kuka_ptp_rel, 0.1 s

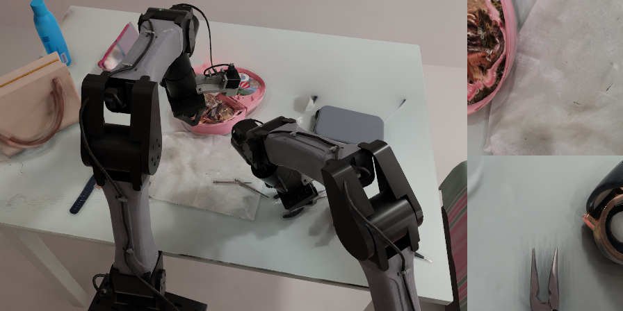R joints 48 125 92 -64 33 104, 318 -4 27, 32 -45 -84, -81 -59 0, 41. L joints 8 108 96 -73 7 64, 371 268 125, 7 -11 -99, -82 -57 0, 21. Camera -188 -3 843, 55 18 -81, 30 -95 -1

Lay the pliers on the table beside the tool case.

R: PTP_REL {A1 0.00, A2 -0.05, A3 0.13, A4 -0.17, A5 0.00, A6 0.03}
R: GRIP(40.5)
L: GRIP(20.6)
